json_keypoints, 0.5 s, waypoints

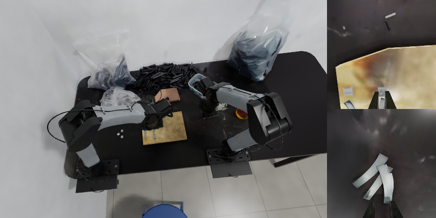R 215 -241 26, 6 2 -100, -98 -20 -7, 21. L 184 34 35, 25 -2 -97, 3 -100 3, 10. Camera -173 3 854, 47 -3 -88, -10 -100 -2
{"right": {"points": [207.7, -243.2, 145.6, 235.2, -236.8, 27.2, 195.3, -244.8, 24.5]}, "left": {"points": [154.2, 37.1, 151.1, 184.9, 19.5, 35.5, 184.1, 49.3, 34.6]}}

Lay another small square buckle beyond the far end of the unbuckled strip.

{"right": {"points": [205.7, -244.2, 137.3, 227.9, -240.0, 17.8, 189.2, -247.8, 16.8]}, "left": {"points": [153.9, 34.7, 152.2, 186.0, 21.9, 36.9, 185.6, 41.9, 36.3]}}
